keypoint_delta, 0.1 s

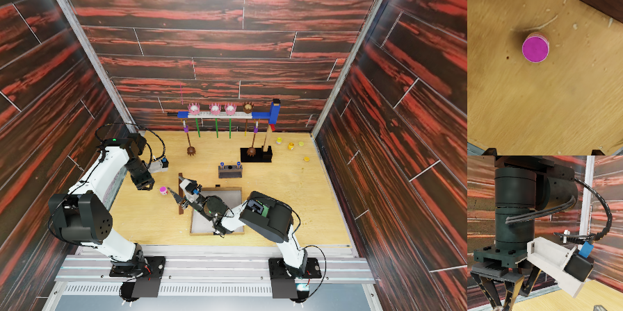R -209 630 362, -80 -29 53, 57 -7 82, 55. L -356 701 407, 0 100 3, 56 2 -83, 59. Camera 859, 2 78 63, 100 -2 0

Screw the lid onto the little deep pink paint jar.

R500500500497500496503499504 L500500500502500497497499504
